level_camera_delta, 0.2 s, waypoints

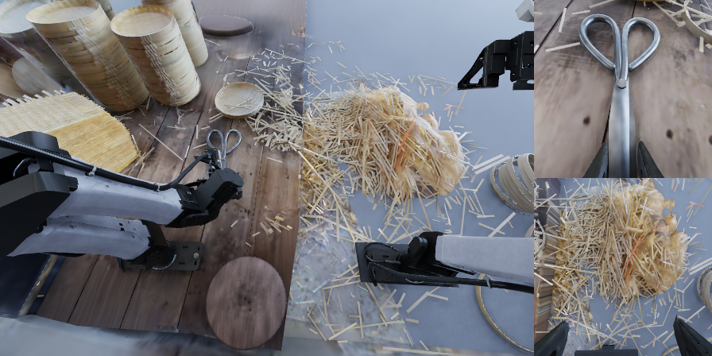R 395 252 323, 4 86 50, 100 -1 -6, 92. L -158 557 310, -3 61 80, 100 -1 5, 25. Camera 573, -3 88 48, 100 3 0

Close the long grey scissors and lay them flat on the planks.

R500500500500500500500 L498504498499501502475
